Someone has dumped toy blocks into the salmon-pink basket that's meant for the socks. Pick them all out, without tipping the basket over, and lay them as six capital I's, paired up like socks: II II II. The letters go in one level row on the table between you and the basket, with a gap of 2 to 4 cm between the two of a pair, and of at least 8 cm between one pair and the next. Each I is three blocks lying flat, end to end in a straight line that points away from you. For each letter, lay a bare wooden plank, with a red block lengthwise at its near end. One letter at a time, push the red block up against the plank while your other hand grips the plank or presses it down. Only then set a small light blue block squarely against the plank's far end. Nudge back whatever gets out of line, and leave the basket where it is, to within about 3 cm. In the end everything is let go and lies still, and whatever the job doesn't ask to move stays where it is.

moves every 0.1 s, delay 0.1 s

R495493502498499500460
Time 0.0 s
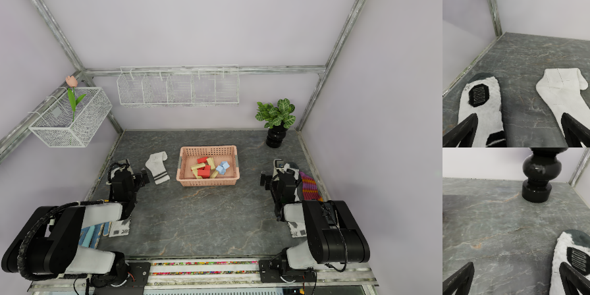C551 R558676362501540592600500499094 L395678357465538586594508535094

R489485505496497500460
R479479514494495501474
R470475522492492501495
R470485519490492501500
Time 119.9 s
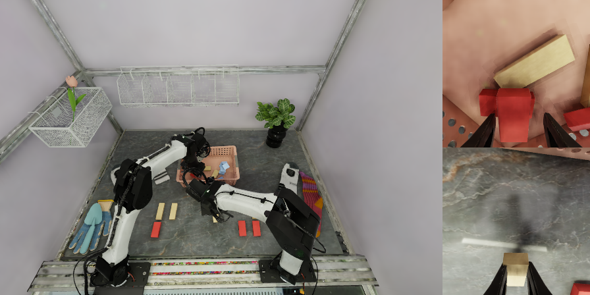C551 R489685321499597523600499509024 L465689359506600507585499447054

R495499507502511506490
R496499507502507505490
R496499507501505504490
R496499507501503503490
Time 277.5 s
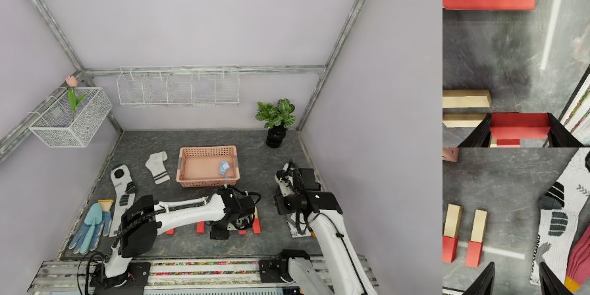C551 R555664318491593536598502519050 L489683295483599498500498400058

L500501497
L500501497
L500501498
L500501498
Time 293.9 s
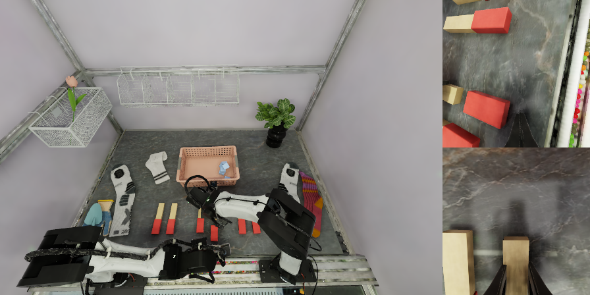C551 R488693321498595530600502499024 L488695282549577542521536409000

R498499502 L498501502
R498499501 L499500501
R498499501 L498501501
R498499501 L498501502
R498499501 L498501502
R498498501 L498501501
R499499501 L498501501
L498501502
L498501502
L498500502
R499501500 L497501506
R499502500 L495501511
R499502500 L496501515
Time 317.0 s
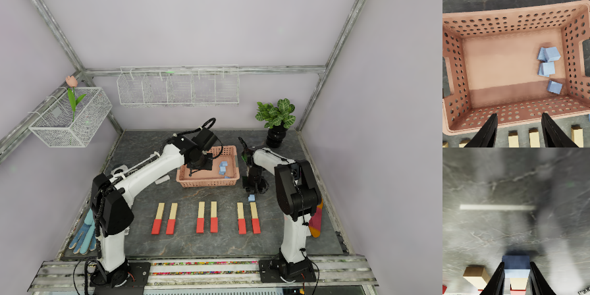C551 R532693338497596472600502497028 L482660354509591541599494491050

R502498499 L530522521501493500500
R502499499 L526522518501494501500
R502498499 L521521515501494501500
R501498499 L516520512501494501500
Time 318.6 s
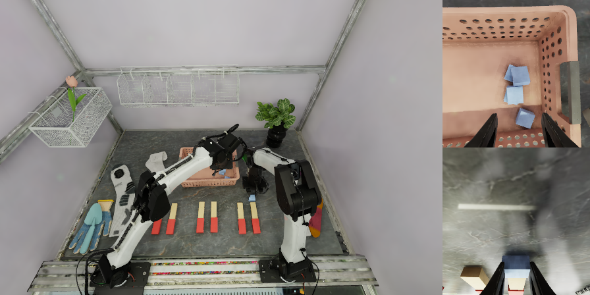C551 R533693338498596472600502499028 L502674363509590543600491497050

L497507504501497502500
L498507504501497502500
L497507504501497502500
L497507504501497502500
L498507504501497502500
L497507504501497502500
L497507504501498502500
L498507504501498502500
L498507504501498502500
L498507504501498502500
L498507504501498502500
L498507504501498502500
L498507504501498502500
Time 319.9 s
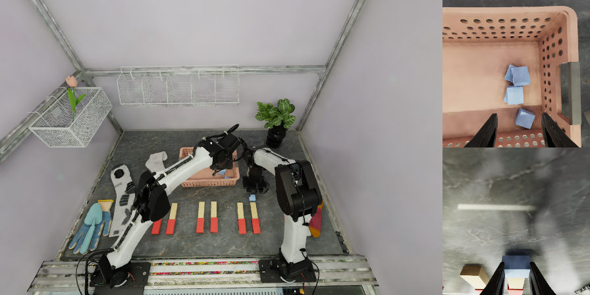C551 R533692338498596472600501498028 L502674364508590544600491498050

L499507503
L500504503
L500501502
L500501502
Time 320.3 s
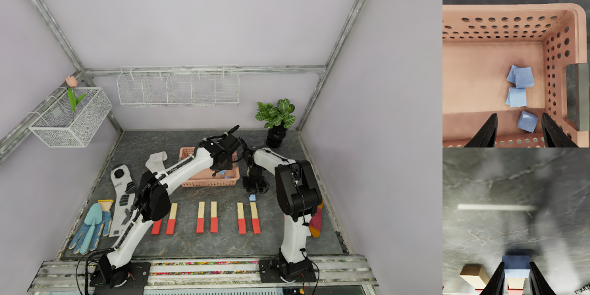C551 R533692338498596472600501498028 L502676364506590544600493499050

hold
R499501497
R499501494
R500500493
R499500496
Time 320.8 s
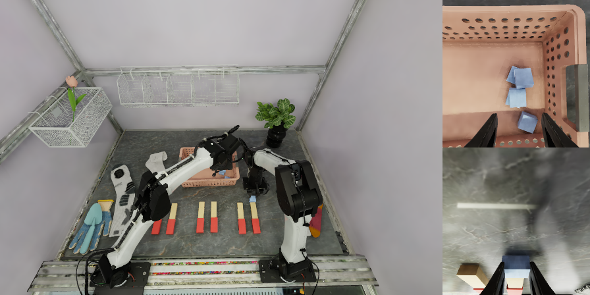C551 R533693336499596471600501498028 L502676364507589544600493499050

hold
R498501502
R498501504
R498501504
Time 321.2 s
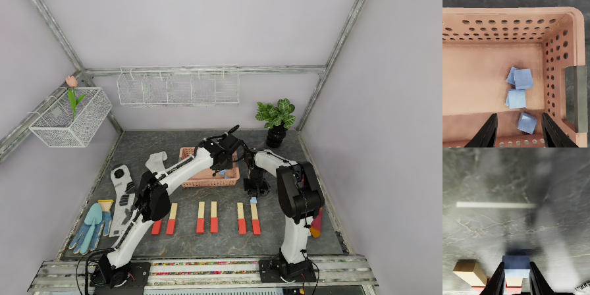C551 R534692334499596470600501498028 L502675365507589545600493500050

R498501504
R498501504
R498501504
R498501503
R499500502
R499500501
hold
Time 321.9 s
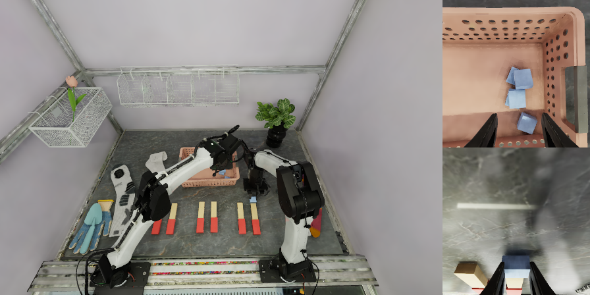C551 R534692335498596472600501498028 L502676365507589545600493500050

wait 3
L500511502500497502500
L501520503500495503500
L501520503500495502500
L503515504500497500500
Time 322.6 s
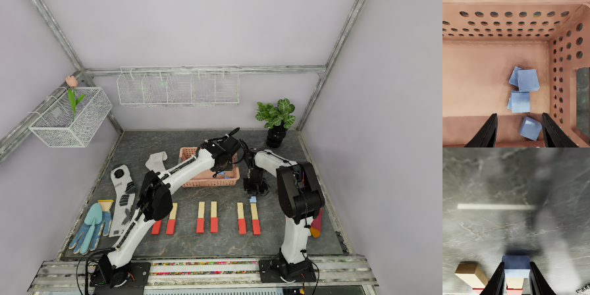C551 R534692335498596472600501498028 L501681365502590543600496503050

L505506505502498498500
L505504506503499498500
L504507505
L502508503
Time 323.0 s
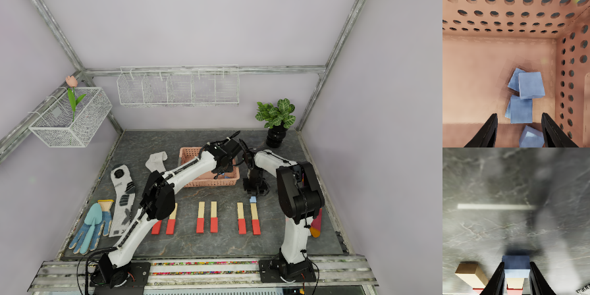C551 R533692335498596472600501498028 L502684366502590544600496505050

L502508503
L503506504
L503506505
L503506505
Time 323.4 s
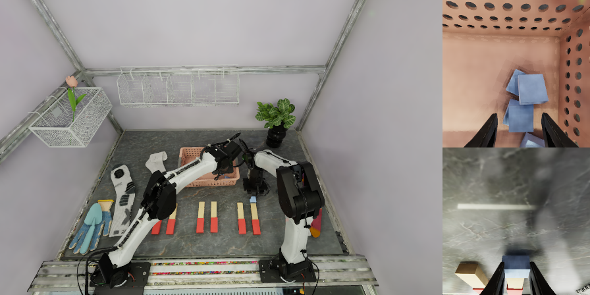C551 R533692335498596472600501498028 L502688366501590544600496505050

L503502505
L503497505
L503493505
L503492505
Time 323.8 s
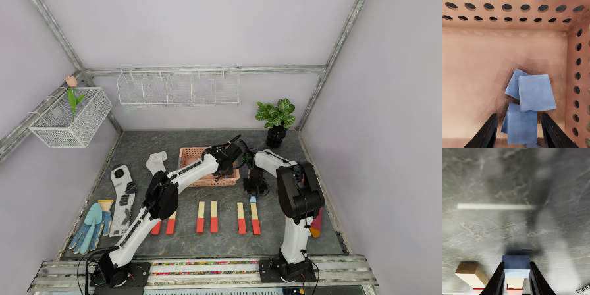C551 R533692335498596472600501498028 L502691366500590543600497505050

L503492504
L503492504
L503492504
L503492504
L503492504
L503492504
L502492504
L502492504
L502492503
L503492503
L503492503
L502492503
L502492504
L502492504
L502492503
L502492503
L502492503
L502492503
L502492503
L502492503
L502492503
L502492503
L502492503
L502492503
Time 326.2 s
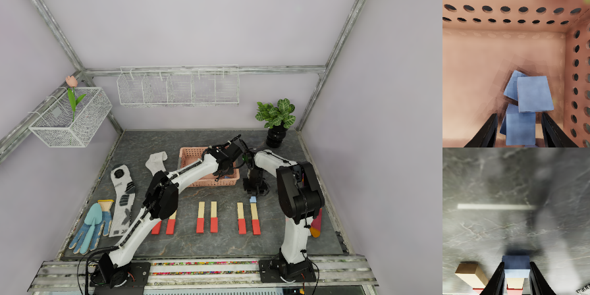C551 R533692335498596472600501498028 L503691367501590543600497505050

L501494502
L500496501
hold
hold
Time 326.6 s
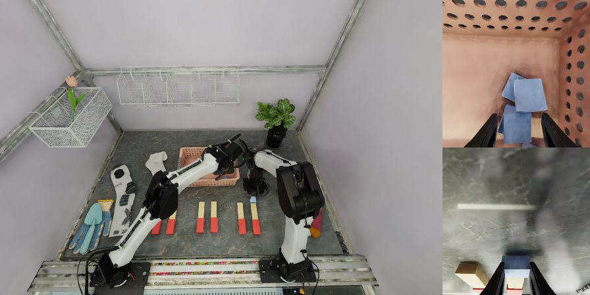C551 R533692335498596472600501498028 L503690368502590545600496505050

L500497499
L500495499
L500495499
L499495499
L498497498
L498498498
L498498498
L498498498
L498498498
L498498498
L498498498
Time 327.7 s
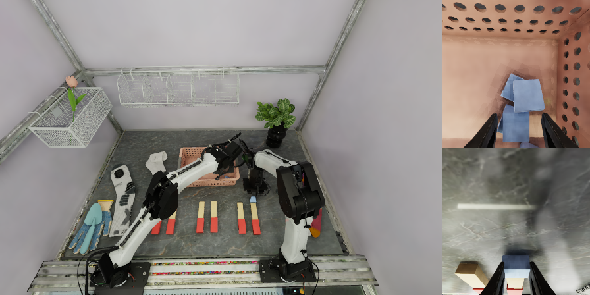C551 R533692335498596472600501498028 L503689368502589545600495505050

L499498499
L499497500
L500497500
L500497500
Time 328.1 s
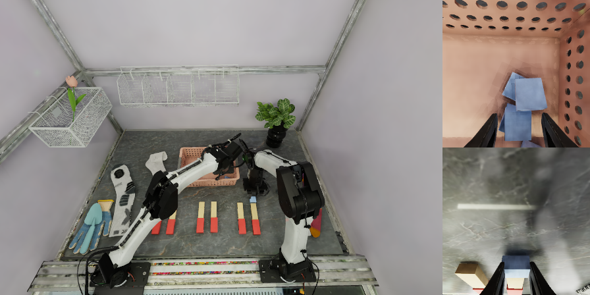C551 R533692335498596472600501498028 L503689367502590544600496505050

L500497500
L500498500
L500498500
R500500500500500500521 L500498500500500500460
R500500500500500500521 L500498500500500500460
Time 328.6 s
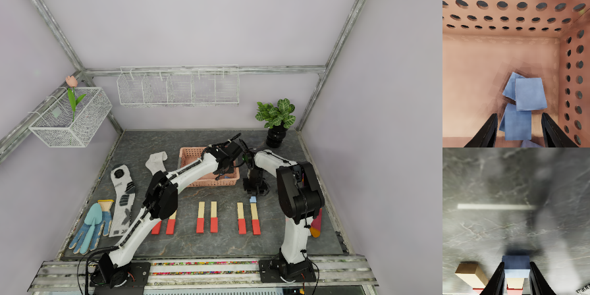C551 R533692335498596472600501498028 L503689367502590544600496505050

R500500500500500500518 L500498500500500500470
L501498500500500499475
L501499500500500499475
L501499500500500499475
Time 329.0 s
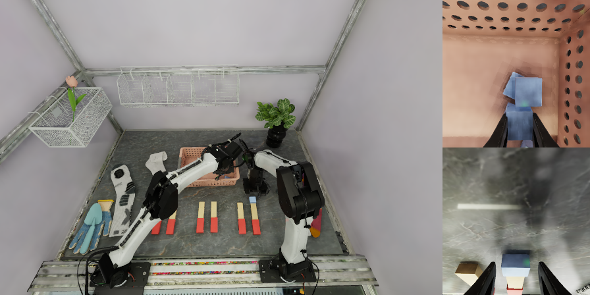C551 R533692335498596472600501498048 L503689367501590544600496505026

L501488498
L501478496501500498490
L497466494
L493458491502500498490
R500494502 L485448488502501498490
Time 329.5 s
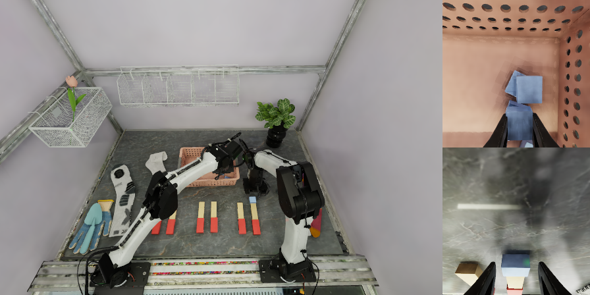C551 R533692335498596472600501498048 L502687367501590543600497505026

R499489503 L478442487503501497490
R499484504 L474447486
R499480505 L471456485501502499490
R500478504 L467465485
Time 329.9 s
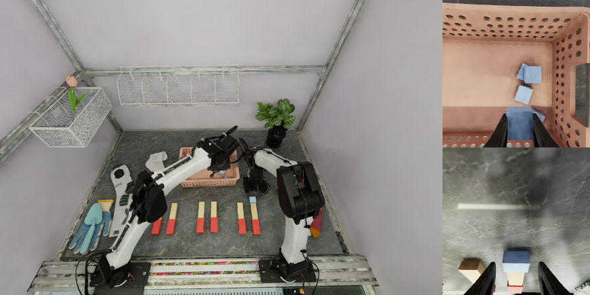C551 R533690336498596472600501498048 L498672362503589545600495504026

R500478502 L462470484498502501490
R501484500 L473477488
R501484500 L475476487
R501482500 L472478482498503499490
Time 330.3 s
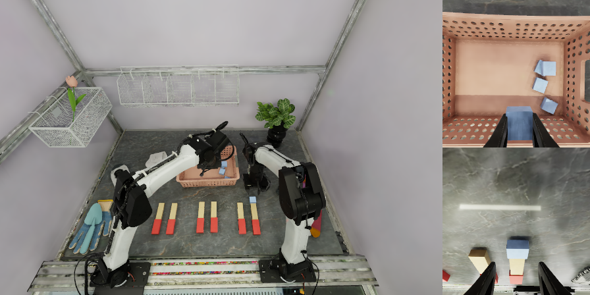C551 R533686337498596473600501498048 L488665359501589545600497504026

R501478502 L465478476497503500490
R501483501 L475478484499503498490
R500478504500499499500 L475478482500503498490
R498474507501499499500 L473483478499503498490
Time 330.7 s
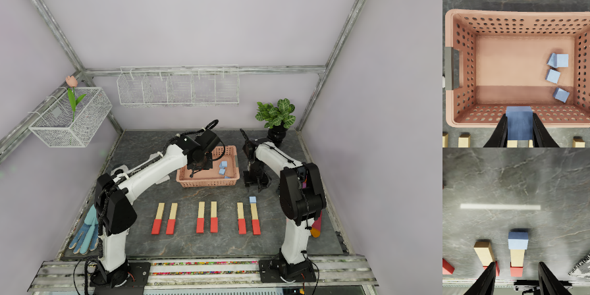C551 R533681338498596473600501498048 L479659354500590544600499503026

R496467511502499499500 L466486473498503499490
R492469518505498498500 L464486473498503498490
R490472522506498497500 L464488472499503498490
R487476528507497497500 L466493471499503498490
